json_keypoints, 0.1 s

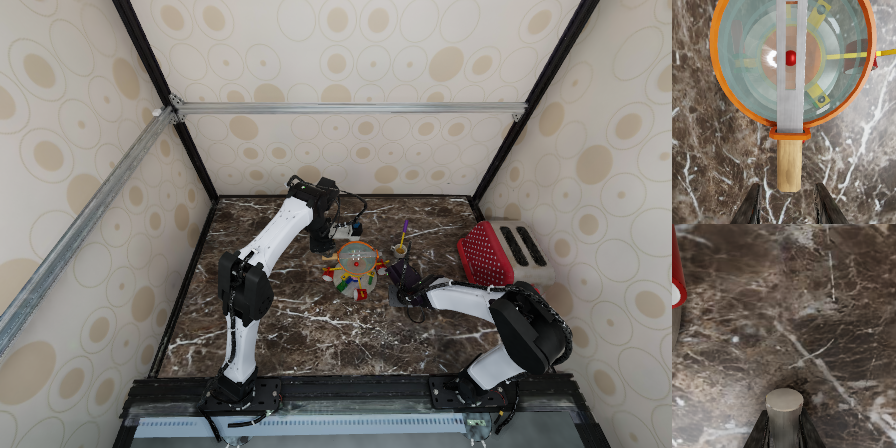R 277 -163 16, 40 -1 -92, -2 -100 0, 19. L 352 73 185, 3 -23 -97, -100 -5 -2, 33. Camera -120 66 885, 63 -2 -77, -2 -100 1
{"right": {"points": [228.5, -161.9, 126.2, 277.2, -142.9, 16.4, 276.4, -182.3, 16.2]}, "left": {"points": [348.1, 101.4, 302.0, 325.7, 71.9, 184.8, 378.7, 74.8, 186.0]}}

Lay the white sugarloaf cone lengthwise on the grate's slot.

{"right": {"points": [221.2, -165.1, 151.0, 262.9, -151.4, 37.9, 263.5, -186.6, 39.4]}, "left": {"points": [342.3, 115.8, 311.8, 326.8, 80.4, 195.0, 380.0, 88.4, 198.0]}}
